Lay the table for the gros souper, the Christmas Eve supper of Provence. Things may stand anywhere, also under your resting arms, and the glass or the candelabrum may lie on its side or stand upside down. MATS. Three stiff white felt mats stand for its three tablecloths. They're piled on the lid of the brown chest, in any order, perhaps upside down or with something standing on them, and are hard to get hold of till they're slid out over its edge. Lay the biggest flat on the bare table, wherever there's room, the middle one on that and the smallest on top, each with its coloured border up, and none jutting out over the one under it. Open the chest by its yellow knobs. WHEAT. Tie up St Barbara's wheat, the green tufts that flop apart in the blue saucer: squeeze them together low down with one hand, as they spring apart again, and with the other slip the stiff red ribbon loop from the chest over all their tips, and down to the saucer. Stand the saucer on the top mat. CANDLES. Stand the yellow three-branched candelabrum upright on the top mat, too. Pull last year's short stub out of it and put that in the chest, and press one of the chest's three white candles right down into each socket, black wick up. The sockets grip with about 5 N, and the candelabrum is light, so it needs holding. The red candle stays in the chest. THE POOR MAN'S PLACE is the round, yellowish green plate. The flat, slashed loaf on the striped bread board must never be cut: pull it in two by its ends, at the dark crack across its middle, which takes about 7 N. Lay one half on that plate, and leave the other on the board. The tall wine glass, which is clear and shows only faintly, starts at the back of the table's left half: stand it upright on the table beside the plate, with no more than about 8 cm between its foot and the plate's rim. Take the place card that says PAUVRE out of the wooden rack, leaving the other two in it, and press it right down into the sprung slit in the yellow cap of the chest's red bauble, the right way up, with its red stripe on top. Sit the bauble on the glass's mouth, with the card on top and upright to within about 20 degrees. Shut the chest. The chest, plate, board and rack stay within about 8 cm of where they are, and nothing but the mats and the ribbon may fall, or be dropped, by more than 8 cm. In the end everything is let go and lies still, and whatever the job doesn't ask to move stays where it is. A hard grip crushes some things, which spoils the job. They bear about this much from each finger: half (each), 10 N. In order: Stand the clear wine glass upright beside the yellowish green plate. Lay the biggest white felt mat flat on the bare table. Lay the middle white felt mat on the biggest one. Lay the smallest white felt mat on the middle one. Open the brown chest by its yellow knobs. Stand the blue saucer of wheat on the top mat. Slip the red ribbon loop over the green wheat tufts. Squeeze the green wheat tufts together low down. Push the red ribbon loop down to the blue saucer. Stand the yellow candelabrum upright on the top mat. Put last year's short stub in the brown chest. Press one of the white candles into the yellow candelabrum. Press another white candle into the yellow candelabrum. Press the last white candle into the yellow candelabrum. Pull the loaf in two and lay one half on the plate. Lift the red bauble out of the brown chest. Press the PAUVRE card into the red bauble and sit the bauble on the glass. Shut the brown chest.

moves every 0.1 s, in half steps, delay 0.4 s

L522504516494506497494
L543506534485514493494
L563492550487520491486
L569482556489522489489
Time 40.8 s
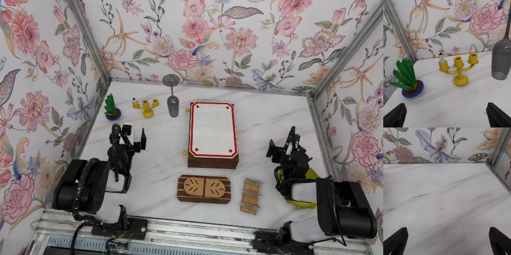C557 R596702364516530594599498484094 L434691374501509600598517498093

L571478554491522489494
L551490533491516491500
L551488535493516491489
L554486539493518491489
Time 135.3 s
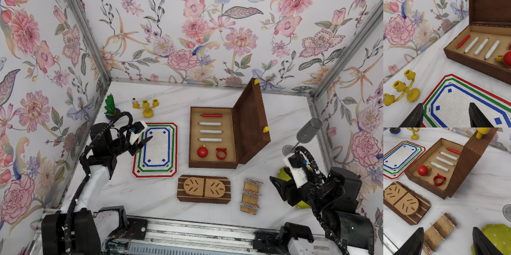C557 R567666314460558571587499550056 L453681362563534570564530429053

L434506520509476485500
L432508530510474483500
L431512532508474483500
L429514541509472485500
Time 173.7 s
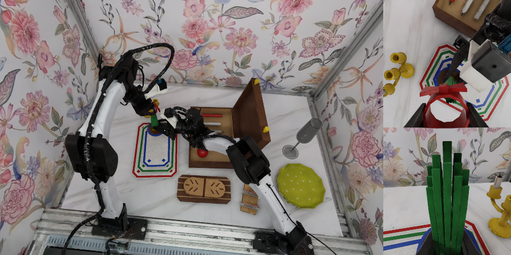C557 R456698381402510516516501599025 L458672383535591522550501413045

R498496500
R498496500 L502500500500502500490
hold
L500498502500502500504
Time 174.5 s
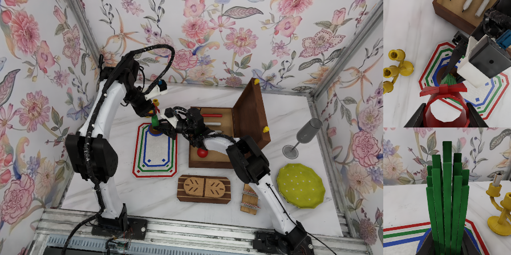C557 R457699382402511515515501599025 L458673382533592521551501414045

hold
L500504498498500500490
L500504498
L500504500498500500504
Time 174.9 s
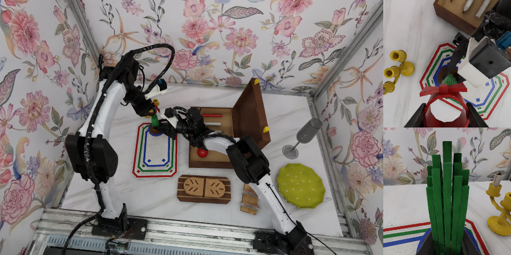C557 R457699382402511515515501599025 L458672383533592522551502414045

L500504500
L500504500498500500490
L500504502
L500504502500500500504
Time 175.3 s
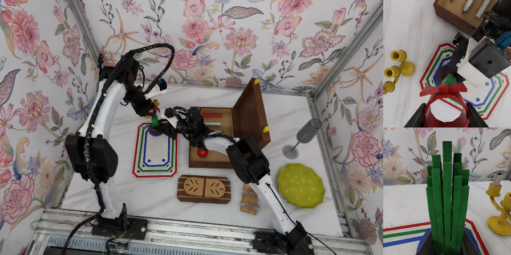C557 R457699382402511515515501599025 L458672382533592522551502414045

L500504502
L500506502498500500490
L500506502
L504508502500500500504
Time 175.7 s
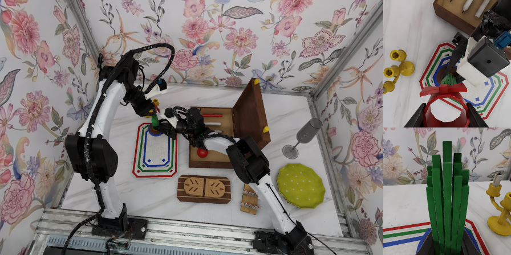C557 R457699382402511515515501599025 L458672382533592522551502414045

L506508501
L510512501500500500490
L512516501
L510524501500500500504
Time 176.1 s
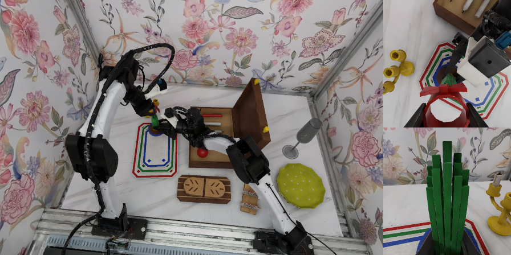C557 R457699382402511515515501599025 L458672382533592521551501414045

L506528501
L506534499500498498490
L506532501
L506530501504498498504
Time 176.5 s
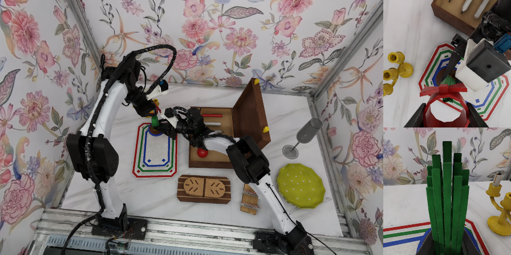C557 R457699382402511515515501599025 L459673382533592521550502413045

L506524503506498497500
L506512503508498497490
L506504503508498497490
L504500504510498497504
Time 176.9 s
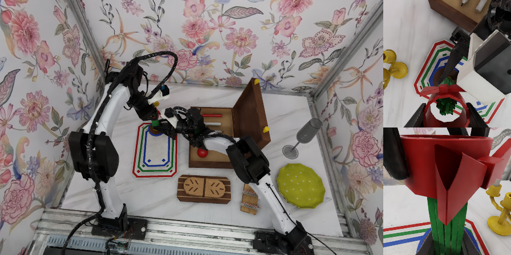C557 R457699382402511515515501599025 L459681382532593518550499413045

L504500500508498497500
L504500498508498497490
L504490500508498497490
L504490500508498497504
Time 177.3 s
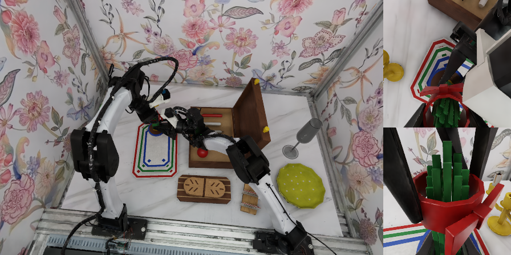C557 R457699382402511515515501599025 L459686383532593518550499413045

L504490500508498497500
L504492496506498497490
L504488496506498497490
L504484496506498497504
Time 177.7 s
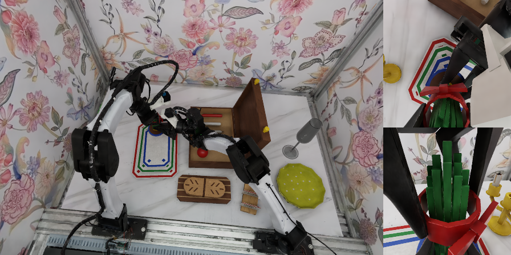C557 R457699382402511515515501599025 L459689383532593518550499413045

L504484496506498497500
L503484494506498497490
L503482494506498497490
L502482496506498497504
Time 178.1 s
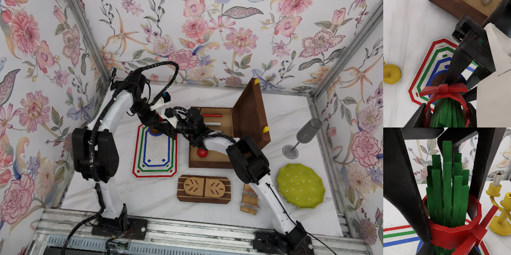C557 R457699382402511515515501599025 L459690383532593518550500413045

L502486500
L502496500502498498490
hold
L502504500498500498504
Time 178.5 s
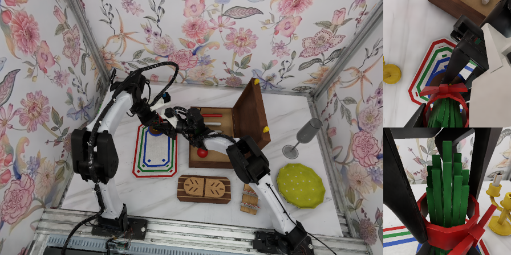C557 R457699382402511515515501599025 L460689383533593519550501413045

hold
L502500500500500500490
L500500500500500500514
hold
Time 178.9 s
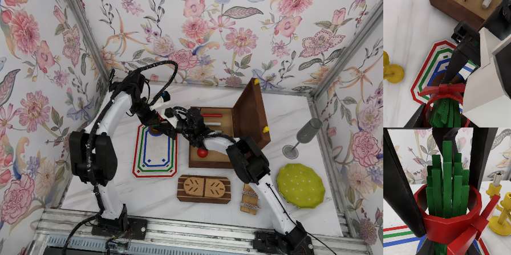C557 R457699382402511515515501599025 L460688382533592521551502414045

L500500498498500500513
L498500496
L495490488496502500500
L490480481494502501500
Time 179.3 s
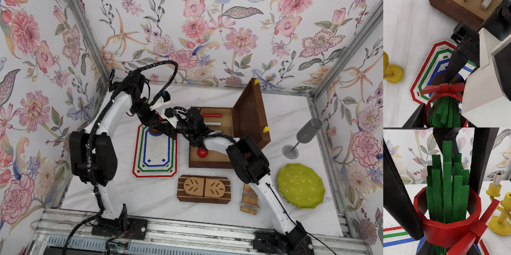C557 R457699382402511515515501599025 L460688382533592521551502414047

L480458474494502501500
L471436471496504500500
R501498506502508500500 L461418471500504498500
R503494514502516502500 L451410472504504496500
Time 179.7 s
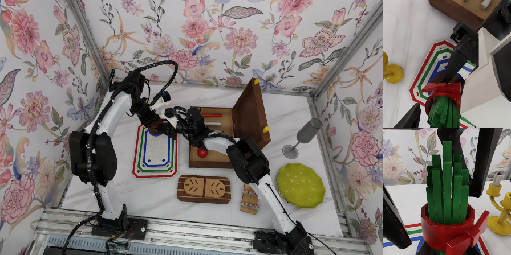C557 R457699382402511515515501599025 L460688382533592520551501414060

R508492517502530504500 L447436495507506489500
R510488519502542504500 L445464517510506483500
R505474514505544506500 L447502537510506481495
R501446510507542509500 L451528553510506479495
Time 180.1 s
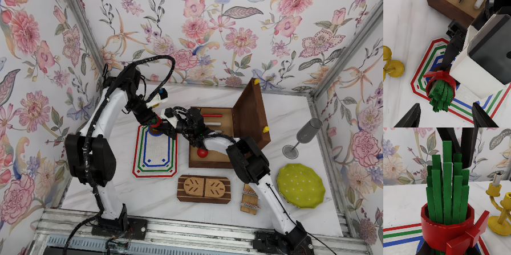C557 R457699382402511516516501599025 L457680380534592519550500414060

R499424510511538511500 L456544566512506479500
R499424508509528511500 L471542555509506485500
R503426512509528511500 L467540555511504485500
R507422513509530513500 L463540558510502483500
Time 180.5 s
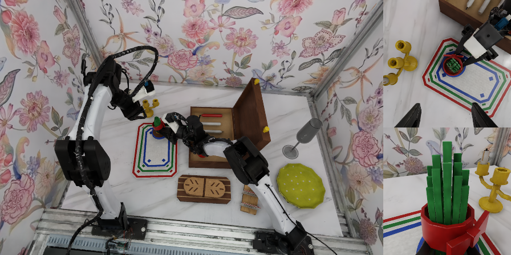C557 R459708384407516532533502594025 L448673382541588525552501414057

R509420511509534513500 L450550567512498481500
R503420508511526513500 L457544554509498485500
R501420506511528513500 L459544552509498487493
R503420508511530515500 L459546552511498485493
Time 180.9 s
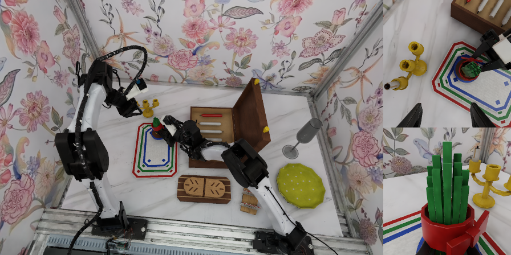C557 R459709384412517544545501589025 L442678390548583529551501414056

R507420507509534515500 L449556557508494483500
R507418507509528515500 L456548546507496487500
R507416505509530515500 L463544552511496487500
R509418507511536515500 L467540561517496484500
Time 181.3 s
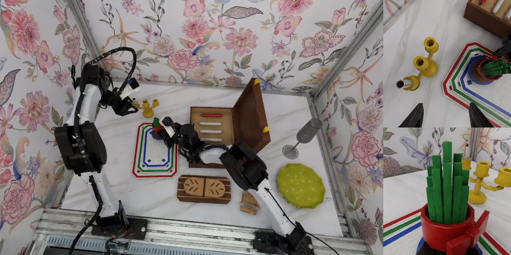C557 R459710384418519555556500583025 L436684397552578534554500416051

R509416507511534515500 L471534559517496484500
R507422505511536515500 L473534551513494487500
R504426504509538515500 L478524542511496489500
R502436502509542515500 L487512531509498491500
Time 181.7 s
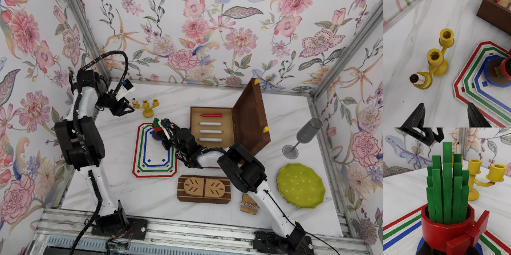C557 R459710384426519564565499576025 L430692403556574537557498418050

R498444500509544515500 L488512521505498493500
R499454506509546515500 L487510515501498494500
R501466512509548515500 L487512511
R508490517505544514500 L487512509
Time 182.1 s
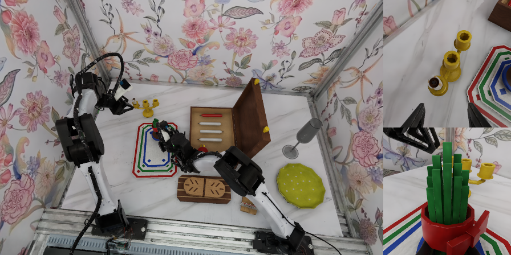C557 R459710383436519575576497565025 L427696409558569543559501419050

R514510517503540510500 L489514507
R516512517503530508500 L490514505
R513506513503520508500 L494508503
R509500511503514508500
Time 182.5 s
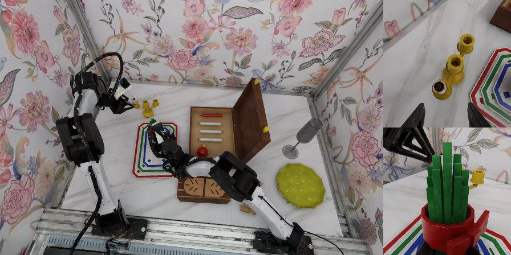C557 R456707381448514584585497553025 L427695411559568544559502419050

R509502509501510506500
R507502507500508504500
R507502505500508504500
R507502505500508502515
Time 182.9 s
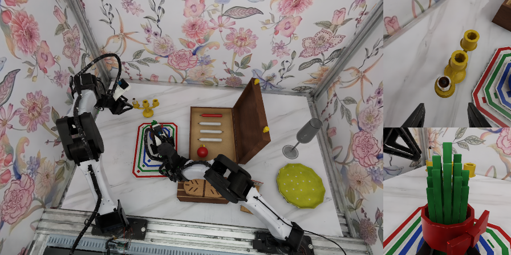C557 R457711382460512591591498541025 L426698411560567544560499420050

R507502505500506502515
R505502506500506502510
R503498506500506504500
R502498504
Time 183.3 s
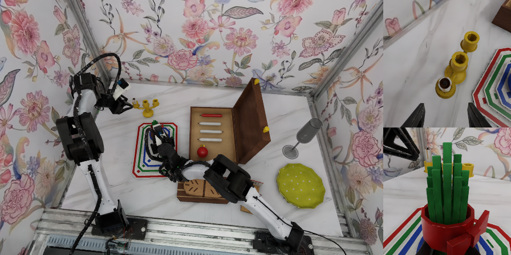C557 R458711383461512591592499540025 L426697411560567544560500420050

R500496504
R500494502500502502520
R498494500500500502520
R498496498500500500511
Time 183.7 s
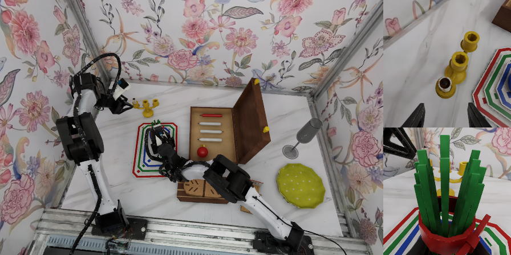C557 R458711383462512592592499538038 L426697411560567544560500420050

hold
hold
hold
R498498498500498500520
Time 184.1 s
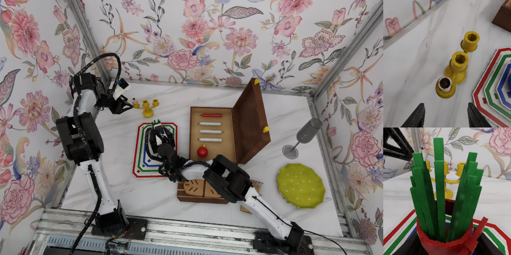C557 R459711384464511593593500536058 L426697411560567544560500420050

R498498498500498500520
R498498498500498500511
hold
hold
hold
